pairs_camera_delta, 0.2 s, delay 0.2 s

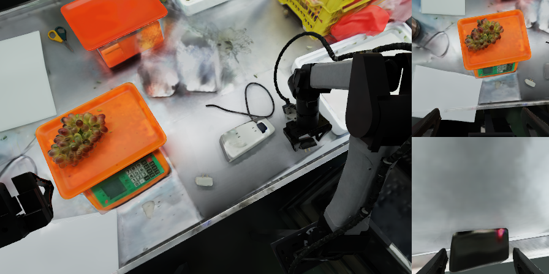R 314 19 746, 27 67 69, 92 -40 3, 76. L -265 88 326, -19 -9 98, 92 -36 14, 93. Camera 729, 0 -36 -93

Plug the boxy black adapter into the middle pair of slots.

R: position x=+1 y=-4 z=+3 rotation rx=+1.0 ry=+0.1 rz=-0.2 grip=+1 | L: position x=+0 y=+0 z=+0
